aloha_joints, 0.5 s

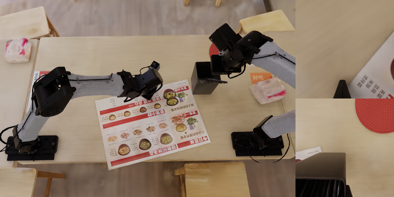R joints 38 84 72 -66 7 37, 246 -286 154, 24 3 -97, 0 -100 -3, 2. L joints -68 130 94 -27 -19 -29, 248 -18 14, 47 -26 -84, -56 -83 -5, 0. Camera -187 -6 940, 38 -1 -93, -2 -100 0
[-1.193, 2.276, 1.637, -0.477, -0.340, -0.509, 0.00, 0.665, 1.463, 1.257, -1.152, 0.127, 0.650, 0.02]

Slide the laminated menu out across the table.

[-1.320, 2.359, 1.784, -0.573, -0.324, -0.630, 0.00, 0.665, 1.463, 1.257, -1.152, 0.127, 0.650, 0.00]
